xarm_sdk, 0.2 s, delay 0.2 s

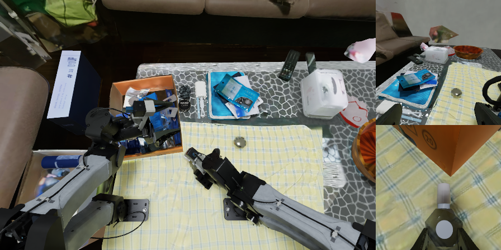R 150 -42 14, 39 50 -78, 79 -62 0, 34. L 257 36 218, 26 -97 -1, -97 -26 1, 84. Camera 51 -5 698, 36 -1 -93, -1 -100 0
right.set_servo_cartesian([150.1, -42.2, 13.9, -179.7, -39.0, 51.7])
right.set_gripper_position(313)
left.set_servo_cartesian([257.1, 35.9, 217.8, 112.3, -89.2, -7.2])
left.set_gripper_position(772)

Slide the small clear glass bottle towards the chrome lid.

right.set_servo_cartesian([165.3, -66.1, 34.8, -179.8, -41.4, 29.9])
right.set_gripper_position(277)
left.set_servo_cartesian([257.1, 35.9, 217.5, 110.2, -89.2, -5.1])
left.set_gripper_position(782)
